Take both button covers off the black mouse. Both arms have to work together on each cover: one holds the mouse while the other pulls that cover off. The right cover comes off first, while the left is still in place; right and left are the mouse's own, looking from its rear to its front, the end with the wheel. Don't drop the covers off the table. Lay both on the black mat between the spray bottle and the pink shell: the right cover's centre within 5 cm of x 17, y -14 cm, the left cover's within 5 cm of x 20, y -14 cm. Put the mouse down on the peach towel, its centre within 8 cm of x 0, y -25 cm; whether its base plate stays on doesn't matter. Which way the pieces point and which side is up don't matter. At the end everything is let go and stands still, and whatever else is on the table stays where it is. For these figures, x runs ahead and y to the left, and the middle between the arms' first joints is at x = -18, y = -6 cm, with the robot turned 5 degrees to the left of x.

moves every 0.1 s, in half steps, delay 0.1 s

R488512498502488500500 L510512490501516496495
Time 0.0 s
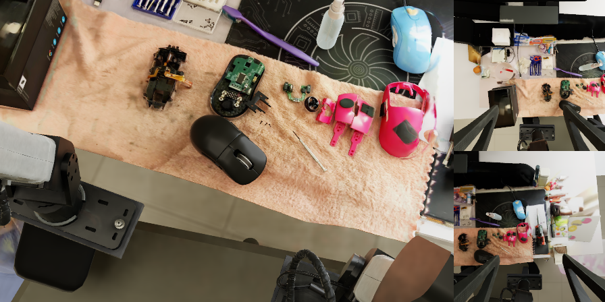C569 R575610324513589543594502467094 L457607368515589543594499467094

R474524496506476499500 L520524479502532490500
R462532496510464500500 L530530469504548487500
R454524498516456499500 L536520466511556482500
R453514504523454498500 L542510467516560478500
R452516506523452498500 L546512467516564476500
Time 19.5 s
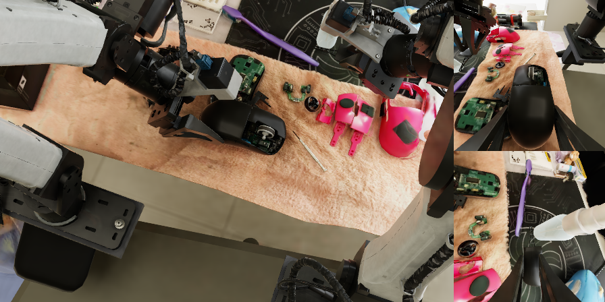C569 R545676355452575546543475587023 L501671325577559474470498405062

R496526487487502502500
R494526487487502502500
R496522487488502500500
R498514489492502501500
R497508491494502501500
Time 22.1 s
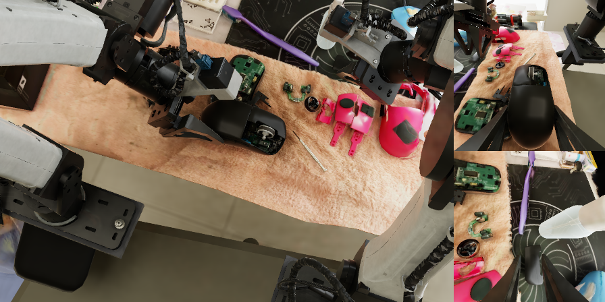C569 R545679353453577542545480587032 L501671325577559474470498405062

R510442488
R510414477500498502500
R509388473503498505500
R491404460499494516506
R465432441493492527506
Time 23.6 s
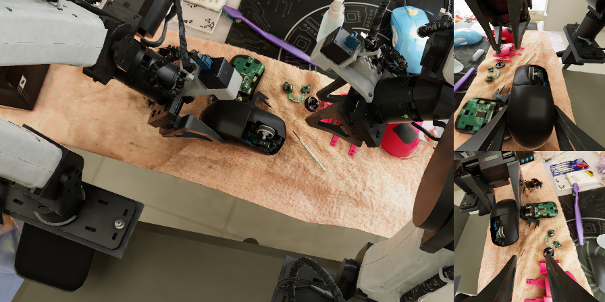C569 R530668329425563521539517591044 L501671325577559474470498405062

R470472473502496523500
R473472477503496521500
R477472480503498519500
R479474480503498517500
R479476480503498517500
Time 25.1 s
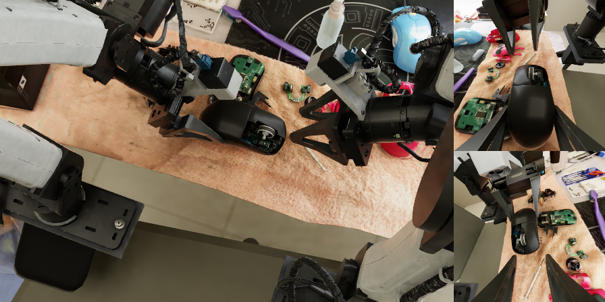C569 R524666322416551517534526590044 L501671325577559474470498405062

R496492497
R500496500
hold
hold
hold
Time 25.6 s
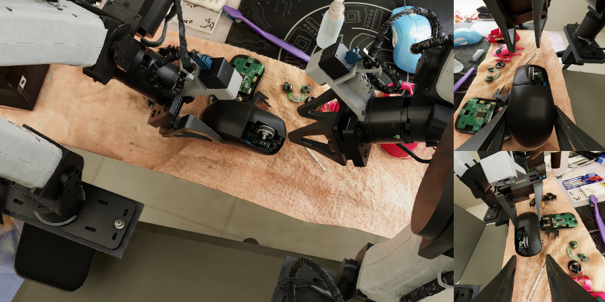C569 R523665321415549517533526591044 L501671325577559474470498405062

hold
R478502510502498498500
R460502518504496499500
R460502520
R467504529
R474504532504506501500
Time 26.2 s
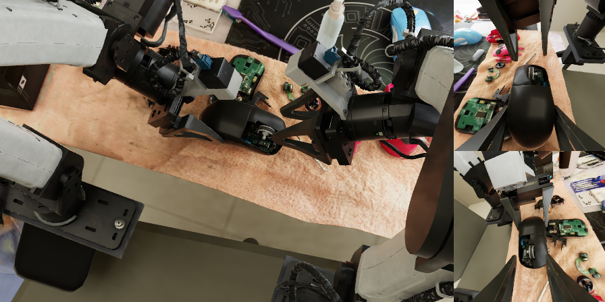C569 R517664321414550514529525592044 L501671325577559474470498405062

R474506532506504501500
R476504530506504501500
R483502530506506499500
R487506526506506499500
R492510525506506499500
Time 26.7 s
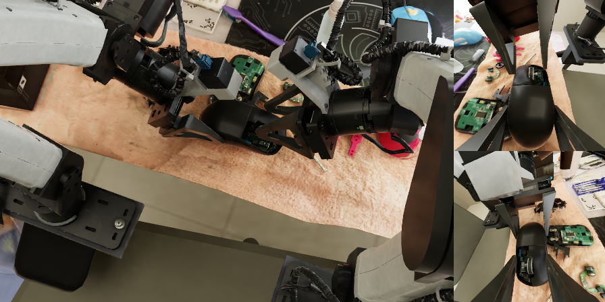C569 R512665323414549513529525592044 L501671325577559474470498405062

R494514525506504499500
R492516523506504499500
R494516521506504499500
R497514518
R499510518
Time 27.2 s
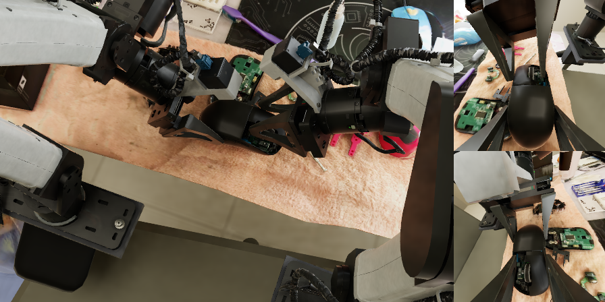C569 R510667324414549515529523593044 L501671325577559474470498405062

R501508516
R501508516
R502508514
R500508512
R501508508
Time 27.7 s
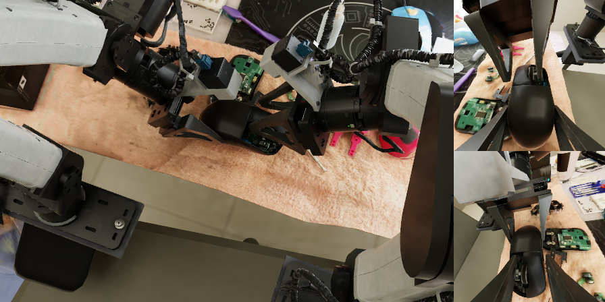C569 R510667326414549516530522593044 L501671325577559474470498405062

R501508504
R502504502
hold
hold
hold
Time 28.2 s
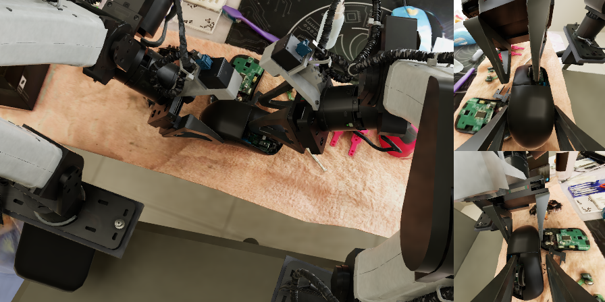C569 R510668326414549517531522593044 L501671325577559474470498405062

R500500500498500500478
R500500500498500500478
R500500502500500500489
R502500502500500500494
R502500502500500500494
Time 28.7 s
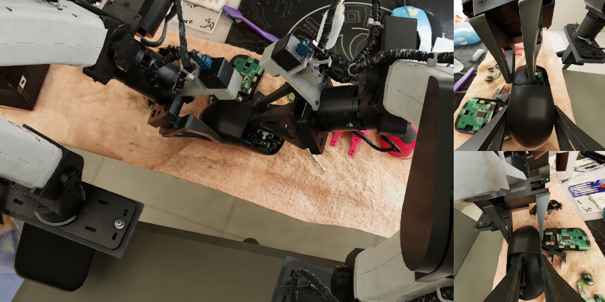C569 R510668326414549517531523592029 L501671325577559474470498405062

R502500502500500500494
R504488503500500500504
R504476503
R506464503
R506454503
R514442500
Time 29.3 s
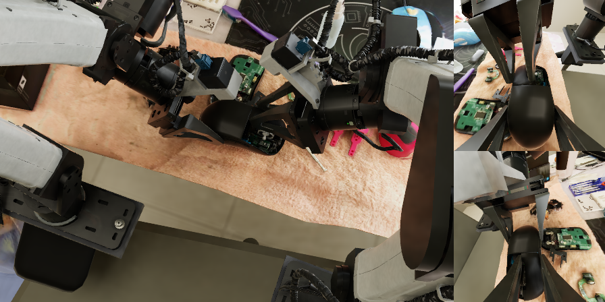C569 R510667326414550515531525592028 L501671325577558474469497405062

R523430498508498501500 L497504504
R519436497510498502500 L497508506
R513450496510498502500 L491516503501496508490
R504470490506498501500 L492514501499498506490
R500478490 L494510499
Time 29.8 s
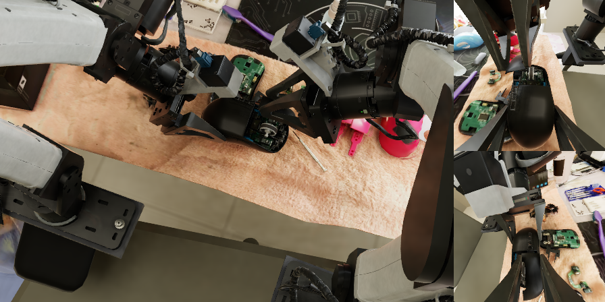C569 R513661327415550516531525592027 L502670325577558474469499405062

R501478494506498501500 L497506495
R501478496506498501500 L497506493
R502480498506498501500 L497504493
R502484500 L497504493
R502490502 L497504493
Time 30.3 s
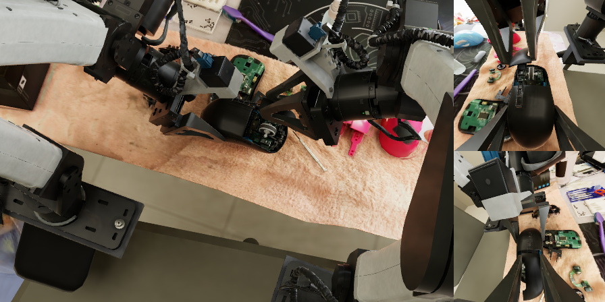C569 R513659325415550515530523592027 L502671326577559475469499405062

R500494500 L499502496
L499502496
L499502496
hold
hold
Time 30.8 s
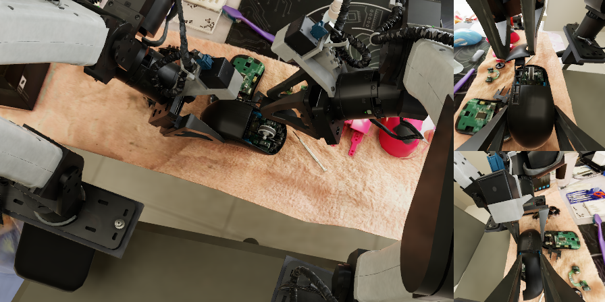C569 R513658325414549515530523593027 L501671325577559474469498405062

hold
hold
R529496507500502498500
R559492512
R569492514498504498500
R567512514493508493500
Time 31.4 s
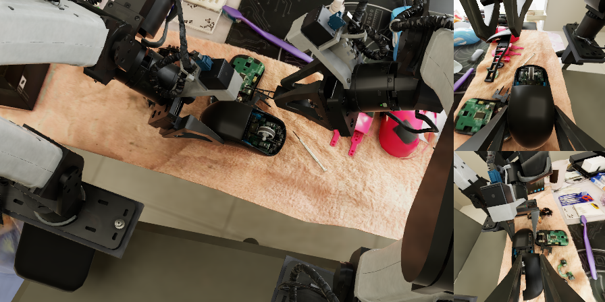C569 R519655329415549521533519592027 L501671325576559474469498405062

R561526512488514488500
R556532518487516483500
R558540530485520479500 L528496489500498498490
R558546538484526477500 L555494475500496498490
R559548545486528477500 L574492472502492498490
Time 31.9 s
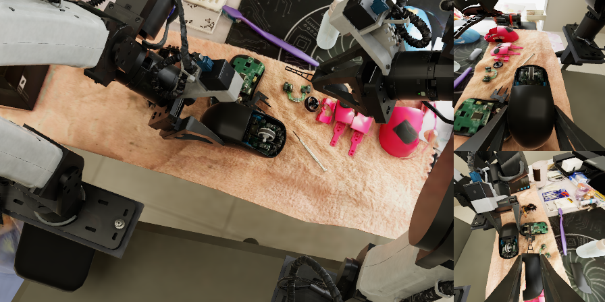C569 R531654334421553529544516589027 L502672322576559472468495405062

R566550552486532475500 L587482489509486497490
R569548557488536474500 L596476506511478494490
R569548559489536472500 L596476510512476492490
R573548561491538472500 L598478509512474492490
R576548564491538472500 L600480507509474493490
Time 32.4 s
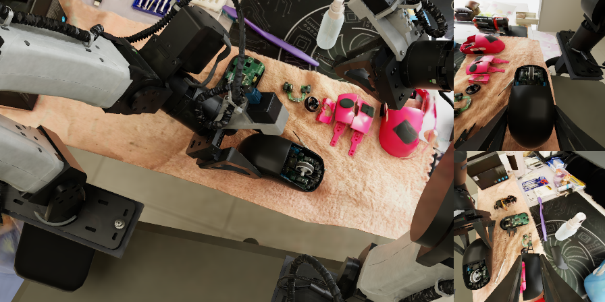C569 R540658341433563540560513579027 L516672312573560469466492406062

R576546564493538472500 L602476509512474492490
R578548568493540472500 L611464513512472488490
R579548570495540471500 L623454515515472482490
R577548570495540471500 L621454515515474482490
R559556571496534475500 L615462514513474482490
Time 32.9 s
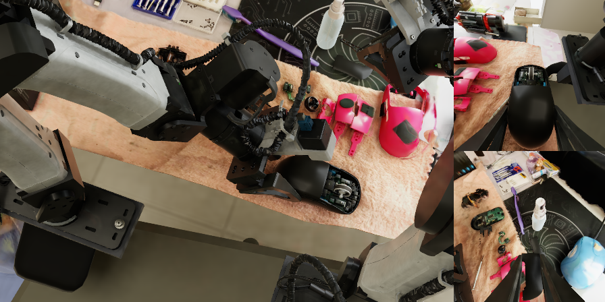C569 R550663350450572548575508566027 L529675305571564471470491405062

R541560566497526479500 L605470516511474482490
R528560562499520484500 L595474516511476482490
R519548552500516486500 L578474519511478484490
R516542547502514486500 L561482523511480484490
R513538543504512489500 L551488525509482485490
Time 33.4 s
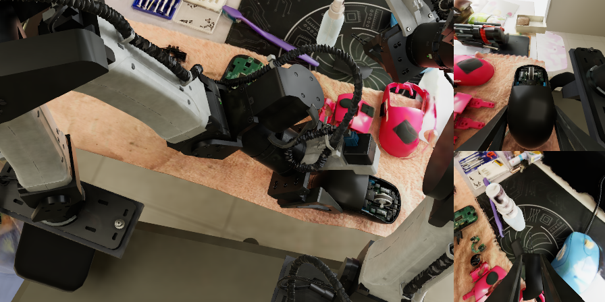C569 R554671357459576551581505558027 L541675302574563475474493404062

R510538538504510490500 L545490524509482485490
R508540534501510492500 L541494523508484489490
R509538530501508492500 L537496523510484492490
R507540528499508492500 L535500522510484492490
R507540528499508492500 L531504522509484493490
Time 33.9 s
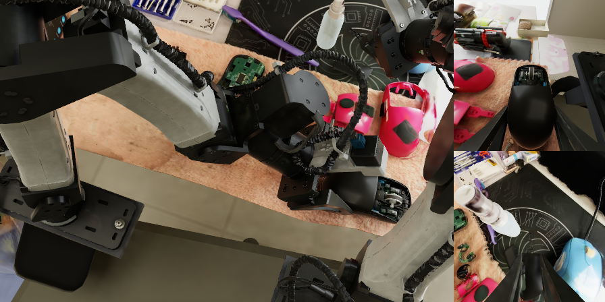C569 R554674360461576552582503557027 L544676302576560476475494403062

R506538525500508490500 L529506521509484495490
R508532524502508490500 L525504521509484497490
R511526520502508490500 L521504522506484499490
R511526518499508492500 L519504521506484499490
R512528514499508492500 L519504521506486499490
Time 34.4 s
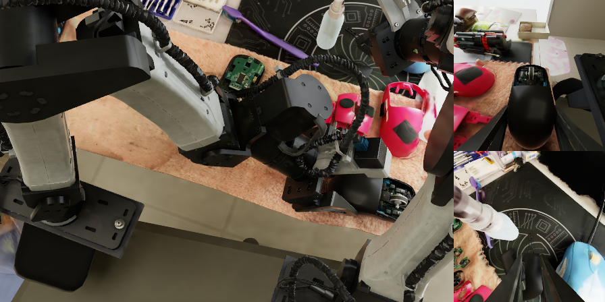C569 R553675362461576553582502557027 L546676301578559477475495403062

R512528514499508494500 L519504521506486499490
R512528514499508494500 L515504521506486501490
R508524512499506494500 L508504522506486501490
R507512509501504494500 L504504521506488501490
R503504507 L503504521506490501490
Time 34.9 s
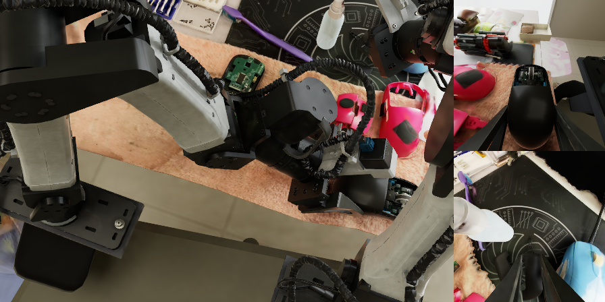C569 R554678363464577553584501555027 L548676302579558479477496403062

L501504516506492501490
R500504498 L500504512504494503490
R497504493 L497504508
R497506493 L496504501
R497506493 L494504497
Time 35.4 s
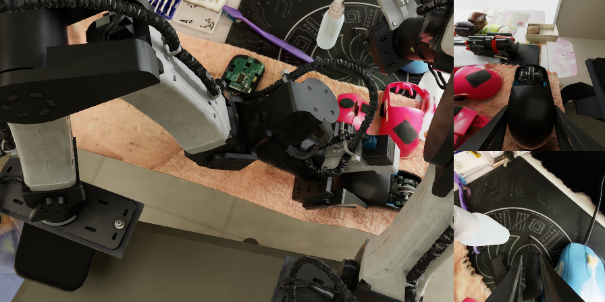C569 R555678364466577554584499554027 L549676304580558484481499402062

R497502495 L494504497
L495504495
L495504495
L495504495
L495502495
L497502495
L497502495
L497500495
L496502497
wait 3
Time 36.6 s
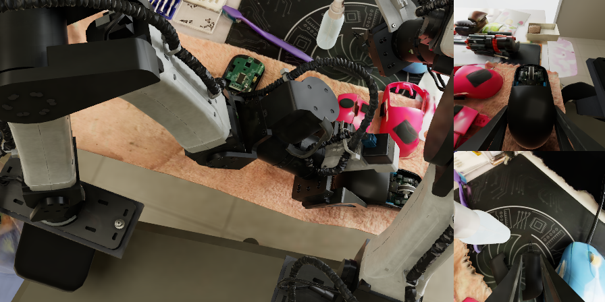C569 R555679364466577554584499554027 L549676304579559484482499402062

hold
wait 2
R500500500500500500514 L498500498500500500518
R500500500500500500508 L498500498500500500518
L500496498500500498514
L512480500502500488500
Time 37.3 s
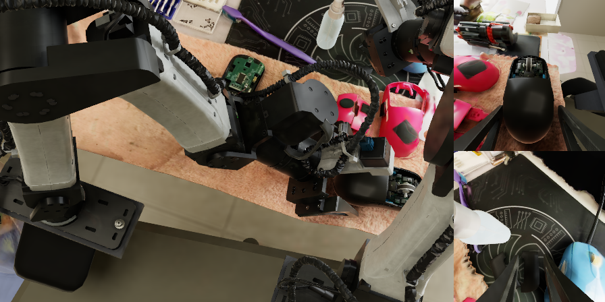C569 R555679364466577554584499554037 L547679304576563484482497402079

R501470492 L512480500502500488500
R503442484 L512480500502500490500
R515420472 L512466500502500490500
R530398467 L512452502502500490500
R538400470507500497500 L512444502502500490500
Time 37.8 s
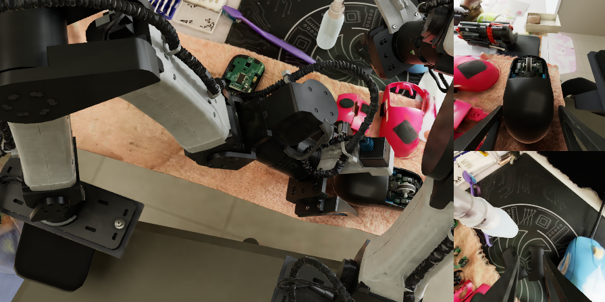C569 R554675360465579551584502554035 L547679304576563484482497402079

R549410466506498499500 L512434502502500490500
R550420458506496499500 L511434504501500492500
R551424450506496501500 L511434504501500494500
R537432460506494499500 L513442504501500494500
R518444481508492499500 L504430511501500492500
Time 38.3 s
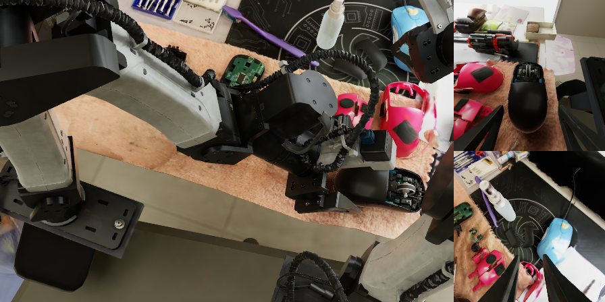C569 R564663351467579552586502552035 L546673304577562484482497402079

R503458494508492499500 L495424515501500492500
R500464502508494499500 L493420517501502492500
R501466504509496497500 L492428513501504492500
R503464509511496498500 L491440507501506494500
R505464509511498498500 L491448503501506496500
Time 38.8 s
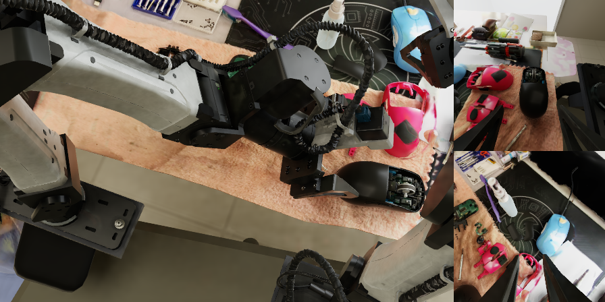C569 R565661349465579551585503553035 L543665307578561486485498401079

R505466509511498498500 L494450501501508494500
R503476507509498497500 L496450501501508492500
R502488502 L500450502501508492500
L500448500502508490500
L500448500500508490500
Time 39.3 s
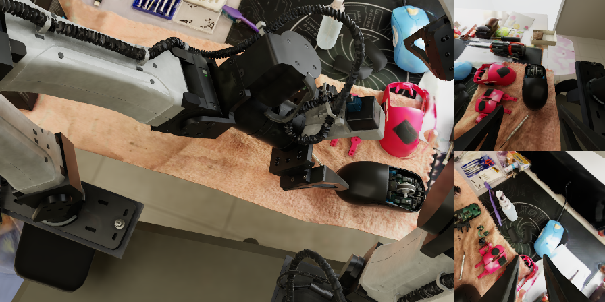C569 R565657350465577554583499555035 L539662309577563486485497401079

L504450499500508490500
L507454497502506490500
L509458495502506490500
L511458496502506490500
L513458496502506490500
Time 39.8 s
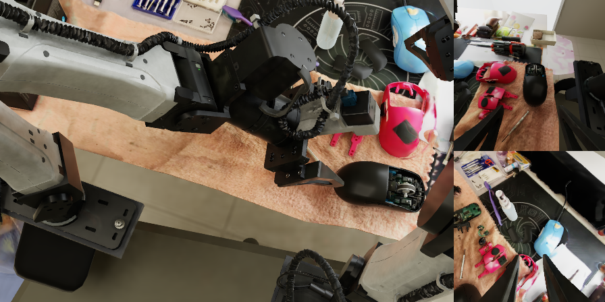C569 R566657350465577554584499555035 L538661309576563486485496401079

L513458496502506490500
L513460496502506488500
L511472498501504492500
L504490499
hold
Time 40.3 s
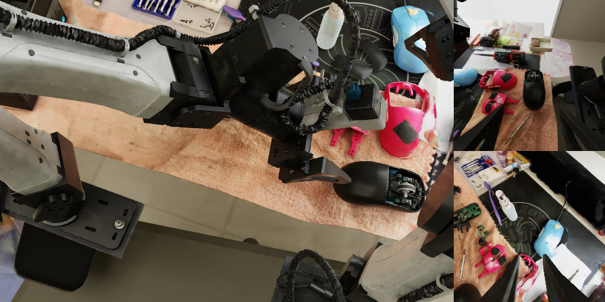C569 R566657350465577554584499555035 L540656309579559484482498402079

hold
hold
hold
hold
hold
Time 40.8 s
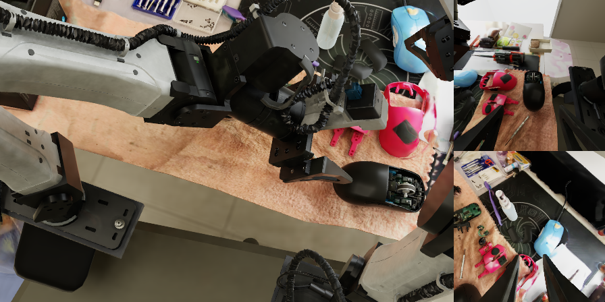C569 R566657350465577554584499555035 L540656309579559484481498402079

hold
hold
hold
hold
hold
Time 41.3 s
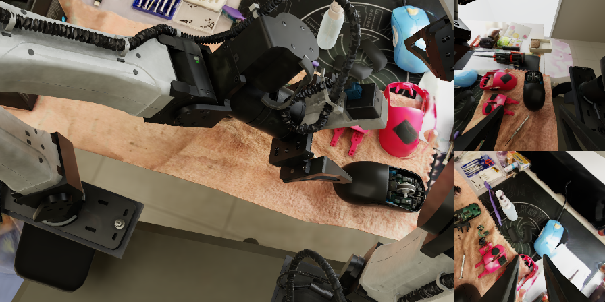C569 R566657350465577554584499555035 L540656309579559484482498402079

hold
hold
hold
hold
hold
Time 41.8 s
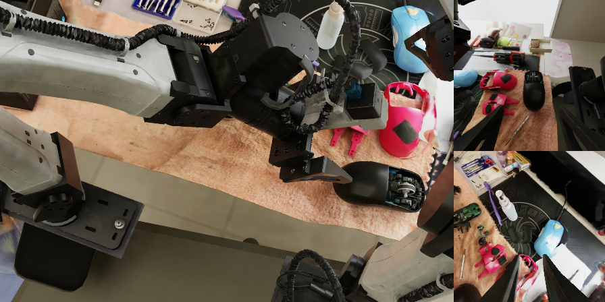C569 R566657350465577554584499555035 L540656309579559484482498402079

done
